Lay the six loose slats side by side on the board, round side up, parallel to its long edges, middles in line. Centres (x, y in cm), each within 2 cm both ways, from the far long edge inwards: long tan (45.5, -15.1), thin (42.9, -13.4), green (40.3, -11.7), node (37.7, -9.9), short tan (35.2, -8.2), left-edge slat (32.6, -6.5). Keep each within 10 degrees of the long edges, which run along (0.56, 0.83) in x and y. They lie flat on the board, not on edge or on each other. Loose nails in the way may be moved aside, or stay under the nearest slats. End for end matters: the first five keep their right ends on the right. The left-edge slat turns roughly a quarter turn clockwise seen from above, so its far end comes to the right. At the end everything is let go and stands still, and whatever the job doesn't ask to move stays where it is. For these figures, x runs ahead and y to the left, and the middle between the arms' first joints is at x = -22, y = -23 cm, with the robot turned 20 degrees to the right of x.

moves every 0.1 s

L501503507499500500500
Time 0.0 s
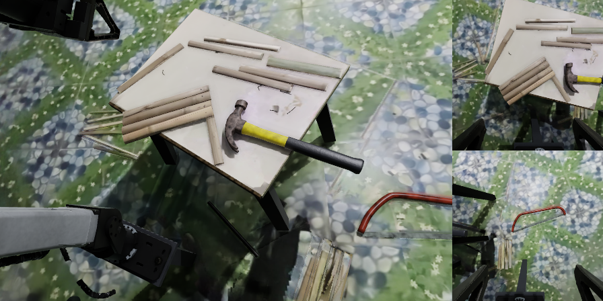C563 R603565270516589543593501462093 L436565334516589542594500465093

L503507514498500500500
L506515531496500501500
L509520546495500501500
L512525562497500501500
L515530570498500501500
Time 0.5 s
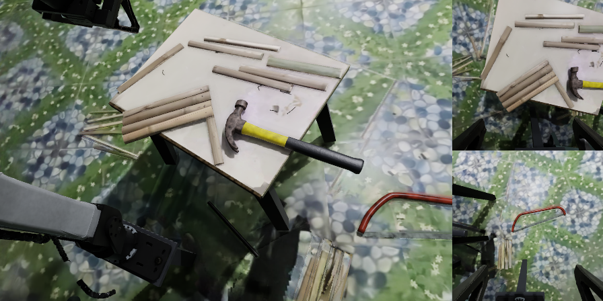C563 R603565270516589543593501462093 L439575348515594531593497464093

L517534574500500501500
L519537577502500501500
L520540577504499501500
L520542576505499501500
L520543572506499501500
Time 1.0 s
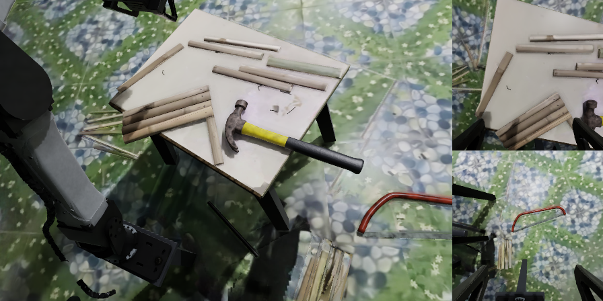C563 R603565270516589543593501462093 L446595376513595527593498463093

L520544569507499500500
L520543561507499500500
L519543556507499500500
L517539548507499500500
L515536542506499500500
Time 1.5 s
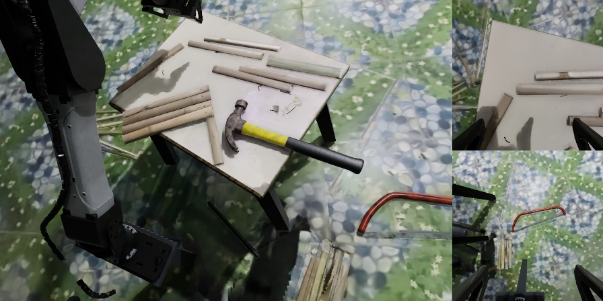C563 R603565270516589543593501462093 L453613395513594530593499462093

L511530531504499500500
L509526525503498500500
L506519515
L504514510501499501500
L503507506
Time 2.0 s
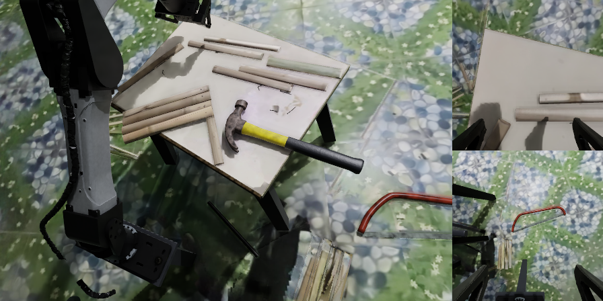C563 R603565270516589543593501462093 L455623402512594531593500463093

L502506505
L502504504
L502504504
L502504504
L502504504
L501504503
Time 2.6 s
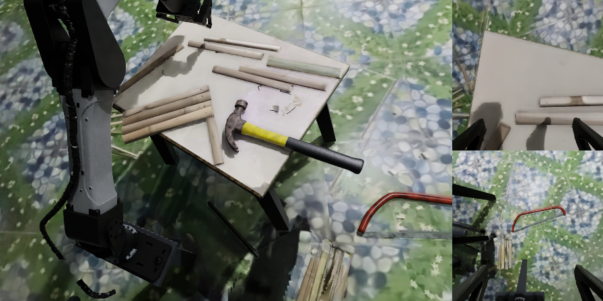C563 R603565270516589543593501462093 L455624403512594532593501463093

L501502502
hold
hold
hold
hold
hold
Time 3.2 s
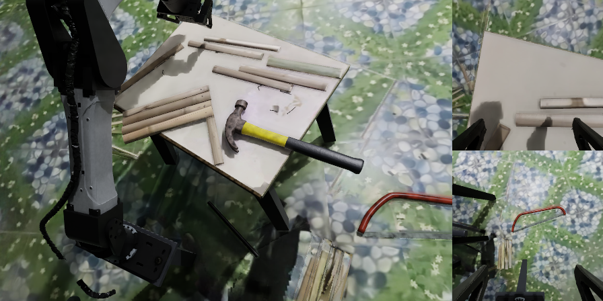C563 R603565270516589543593501462093 L456625403511594532593501463093

L500511500499501500460
L499522500497501501460
L499530498495501501460
L498534494493501501460
L498527494494501501460
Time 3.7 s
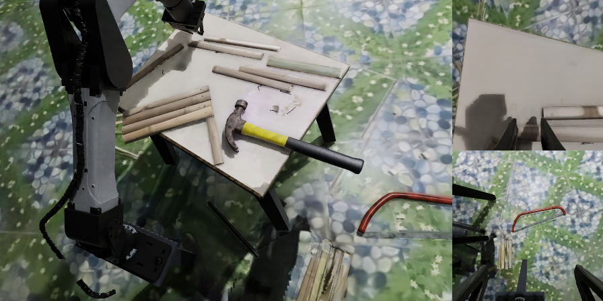C563 R603565270516589543593501462093 L456632403511595529593501463026

L498517495496501501474
L498512496497501500492
L498510496497501500500
L498510496497501500500
L498511495497501500500
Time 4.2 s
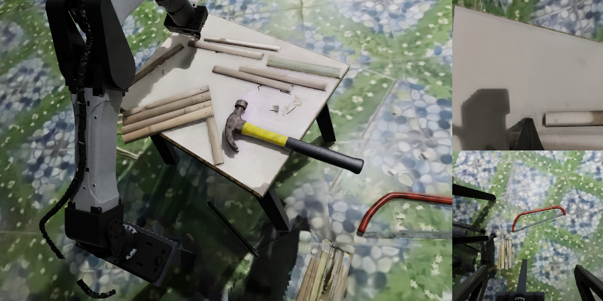C563 R603565270516589543593501462093 L455636403510596526593500463000

L498511495497501501500
L498511495497501501500
L498511495496501501500
L498511495496501500500
L498511494496501500500
L497511492496501501500
L498511492496501501500
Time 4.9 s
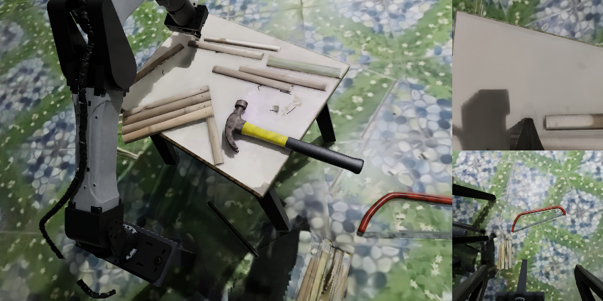C563 R603565270516589543593501462093 L456636404510596527593500463000

L498511492496501501500
L497503491497500500500
L496496490498498500500
L496496489498497500500
L495495487498496500500
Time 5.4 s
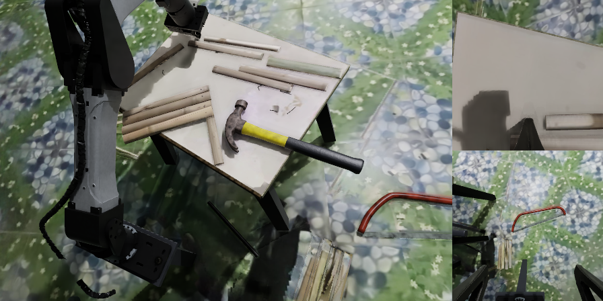C563 R603565270516589543593501462093 L456636404511595529593501463000

L495495486497495500500
L495495485497495500500
L495494485497495500500
L494494484496495501500
L494494485496495501500
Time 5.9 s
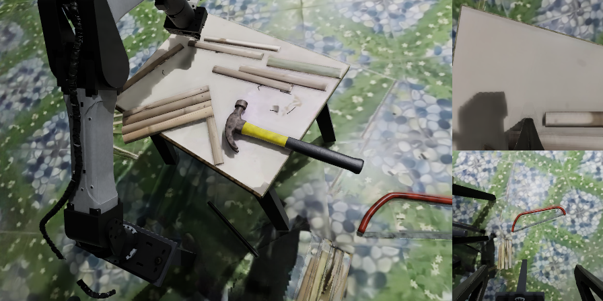C563 R603565270516589543593501462093 L455636403511595530594500466000

L494494486496496501500
L494494487496496501500
L494494487496497502500
L494494487496497502500
L494494487496498502500
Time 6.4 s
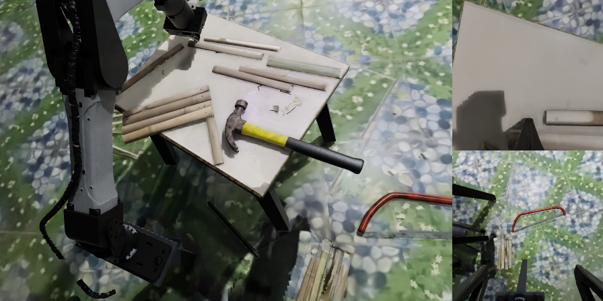C563 R603565270516589543593501462093 L455636402510595530595500468000

L495494489496498502500
L496494490497499501500
L497494492
L498494496
L500494501
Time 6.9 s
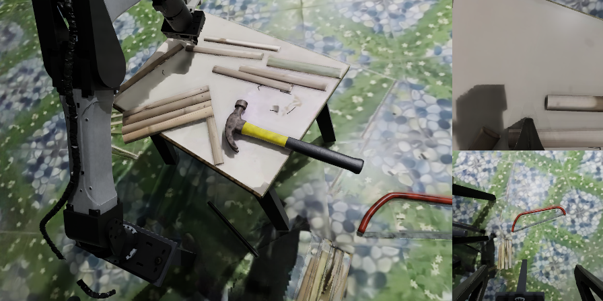C563 R603565270516589543593501462093 L454636398508597524595500469000

L501495504
L502495505
L502495505
L502495505
L501495505
L502495505
L502495505
L502495505
L501495505
L501495505
L502496505
L502495504
L501496504
L500496503
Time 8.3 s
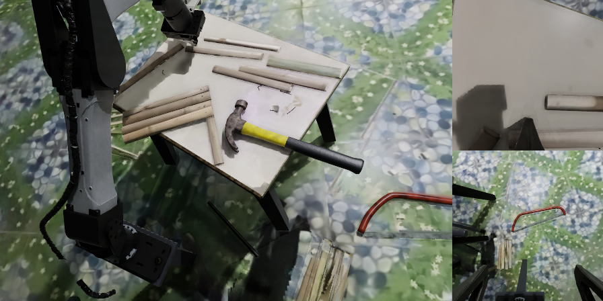C563 R603565270516589543593501462093 L454636398508597525595500469000

L500497502
L501497501
L501485503503500500500
L501471504506500499500
L506456506509500498500
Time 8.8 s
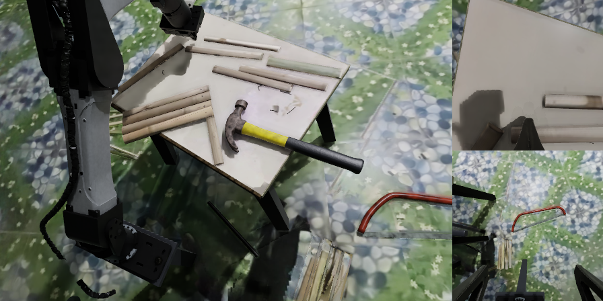C563 R603565270516589543593501462093 L454633399509596528595500469000

L510446506511501497500
L532455503510504497540
L554468500508507497540
L579494491503511498540
L592513483499513499540
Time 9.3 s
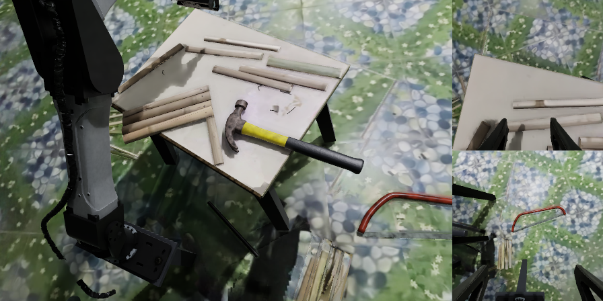C563 R603565270516589543593501462093 L473611400518588543592501460056

L590531476495512501540
L582548473492510503528
L558553474490507505512
L539548479491504505500
L517537487493501505500
